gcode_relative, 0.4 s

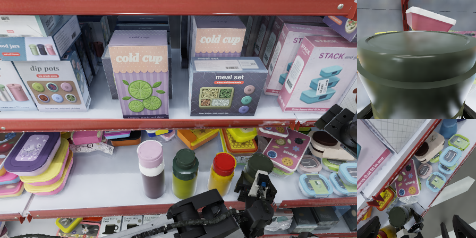R 268 -414 360, 57 -37 -74, -73 -64 -25, 93. L 337 -292 74, 96 -29 0, -29 -96 -1, 85. Camera -86 3 757, 73 -3 -68, -3 -100 1

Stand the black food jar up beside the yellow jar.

T1 G91 G1 X0.0 Y0.0 Z0.0 A0.0 B0.0 C0.0 S93.2
T2 G91 G1 X0.1 Y0.3 Z0.0 A0.2 B0.3 C-0.4 S93.2
